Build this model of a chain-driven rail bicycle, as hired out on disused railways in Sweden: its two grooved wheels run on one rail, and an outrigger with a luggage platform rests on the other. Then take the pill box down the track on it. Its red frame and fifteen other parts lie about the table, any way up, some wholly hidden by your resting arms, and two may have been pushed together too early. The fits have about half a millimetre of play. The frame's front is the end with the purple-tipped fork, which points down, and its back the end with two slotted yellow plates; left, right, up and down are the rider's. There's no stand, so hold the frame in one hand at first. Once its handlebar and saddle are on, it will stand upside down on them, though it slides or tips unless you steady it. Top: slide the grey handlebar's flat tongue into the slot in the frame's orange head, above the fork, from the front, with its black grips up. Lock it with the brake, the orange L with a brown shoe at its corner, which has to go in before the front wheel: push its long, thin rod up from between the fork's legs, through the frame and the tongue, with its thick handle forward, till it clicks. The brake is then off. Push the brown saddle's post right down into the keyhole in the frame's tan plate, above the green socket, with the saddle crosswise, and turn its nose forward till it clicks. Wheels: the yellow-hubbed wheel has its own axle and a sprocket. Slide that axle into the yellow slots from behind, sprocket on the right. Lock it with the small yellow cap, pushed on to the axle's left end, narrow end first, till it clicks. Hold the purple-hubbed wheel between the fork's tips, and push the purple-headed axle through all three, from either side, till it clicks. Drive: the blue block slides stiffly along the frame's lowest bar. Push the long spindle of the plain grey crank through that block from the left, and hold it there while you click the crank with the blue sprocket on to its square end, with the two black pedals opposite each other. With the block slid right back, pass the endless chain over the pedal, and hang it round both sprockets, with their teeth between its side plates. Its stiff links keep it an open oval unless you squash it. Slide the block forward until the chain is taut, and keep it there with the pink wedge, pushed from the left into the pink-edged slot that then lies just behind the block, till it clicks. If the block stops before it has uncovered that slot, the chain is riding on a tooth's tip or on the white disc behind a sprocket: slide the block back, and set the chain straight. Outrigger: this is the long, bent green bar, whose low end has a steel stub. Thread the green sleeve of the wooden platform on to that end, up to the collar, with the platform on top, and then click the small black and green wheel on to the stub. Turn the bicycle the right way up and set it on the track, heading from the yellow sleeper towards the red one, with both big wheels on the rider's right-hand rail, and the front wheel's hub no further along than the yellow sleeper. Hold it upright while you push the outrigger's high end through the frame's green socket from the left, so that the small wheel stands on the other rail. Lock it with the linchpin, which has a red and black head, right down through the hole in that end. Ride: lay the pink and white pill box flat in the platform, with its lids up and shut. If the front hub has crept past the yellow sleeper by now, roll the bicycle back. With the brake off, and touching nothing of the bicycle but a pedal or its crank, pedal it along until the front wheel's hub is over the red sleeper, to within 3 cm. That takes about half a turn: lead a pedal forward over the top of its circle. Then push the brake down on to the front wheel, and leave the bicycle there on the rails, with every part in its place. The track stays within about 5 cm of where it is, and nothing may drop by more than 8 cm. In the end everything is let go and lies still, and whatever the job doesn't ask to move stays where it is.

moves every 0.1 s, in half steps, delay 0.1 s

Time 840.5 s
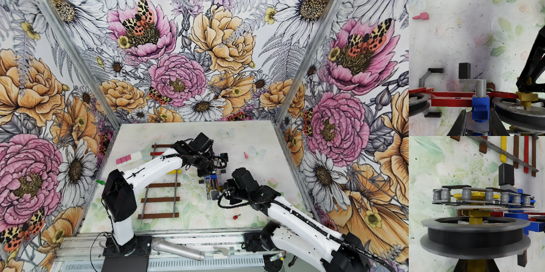C550 R527692327446575539489448585018 L519681342554584505506502400024

L501530496497500505476
L501526496497500505476
L501520498497500505492
L495520497497500505500
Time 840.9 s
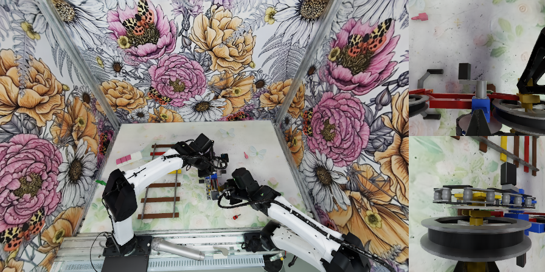C550 R527692327447575539489448585018 L520682342554584505506502400000

L495518497497500505500
L495518497495500505500
L493518496496500507500
L493518496496500507500
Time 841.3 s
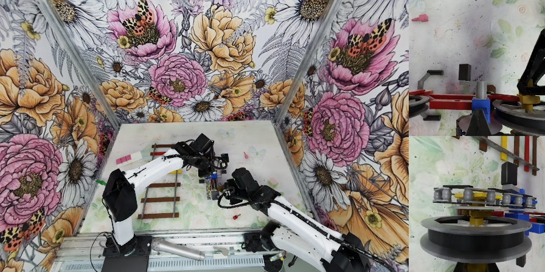C550 R527692327447575539489448585017 L520682342554584505506502400000

L493518496496500507500
L493518496496498507500
L493518496496498507500
L493518496496498507500
L493518496496500507500
L493518496496500507500
L493512498497500505500
L493504498
L487496497499500502519
L483488496497500503519
L479488497497500503522
L476488494495500503509
L480488493497500503505
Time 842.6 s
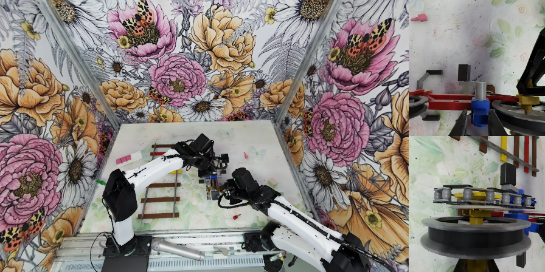C550 R527692327447575539489448585017 L520682342554584504506501400024

L485484498
L490482503
L490478503
L493476504
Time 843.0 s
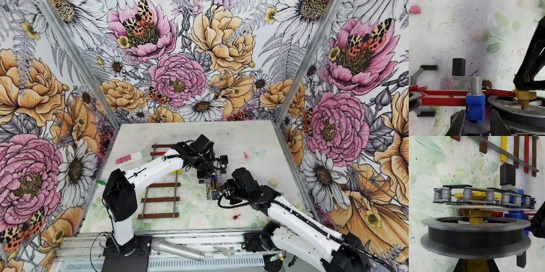C550 R527692327446575539489448585017 L519683341552585502505499400027

L493476504
L493476504
L495476503
L499476502
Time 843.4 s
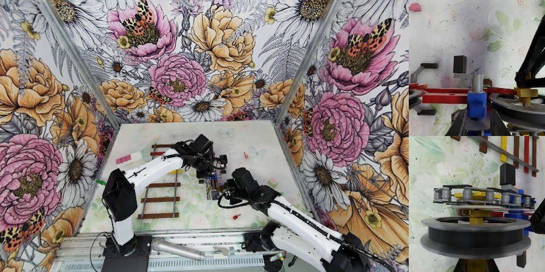C550 R527692327446575539489448585017 L518684341551586502506498400027

L502476499
L504478499
L504484499
L504490501
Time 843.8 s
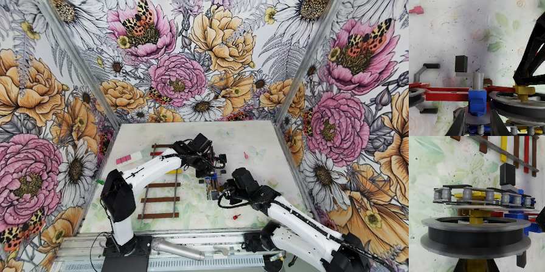C550 R527692327446575539489448585017 L517682341553585502506499400027

L504496501
L503498503
L502498501
hold
